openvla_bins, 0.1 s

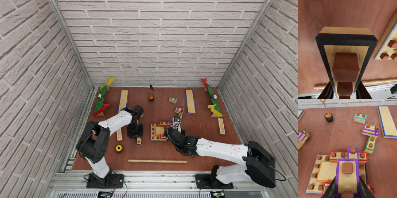R 148 185 839, -6 -27 96, 100 1 6, 31. L -67 250 871, 19 72 66, 97 -22 -4, 31. Camera 903, 0 -63 -78

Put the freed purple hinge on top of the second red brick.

128 128 128 128 128 128 0 126 133 131 126 128 131 0
